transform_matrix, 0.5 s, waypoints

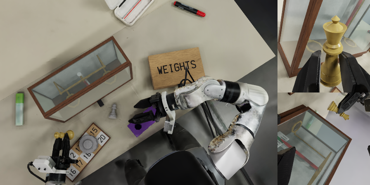R 227 -9 176, 30 88 -38, -39 47 79, 75. L 286 214 128, 80 -59 -12, -52 -78 35, 17. Camera 151 26 952, 15 -10 -98, -54 -84 0
right matrix: -0.871 -0.390 0.298 0.227 0.087 0.474 0.876 -0.009 -0.483 0.790 -0.379 0.176; gripper: 0.075
left matrix: 0.303 -0.520 0.799 0.286 0.220 -0.777 -0.589 0.214 0.927 0.354 -0.121 0.128; gripper: 0.017

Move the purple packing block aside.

right matrix: -0.967 -0.022 0.255 0.218 0.212 0.490 0.846 -0.016 -0.143 0.872 -0.469 0.161; gripper: 0.076
left matrix: 0.197 -0.316 0.928 0.303 0.044 -0.943 -0.330 0.293 0.979 0.106 -0.172 0.078; gripper: 0.011
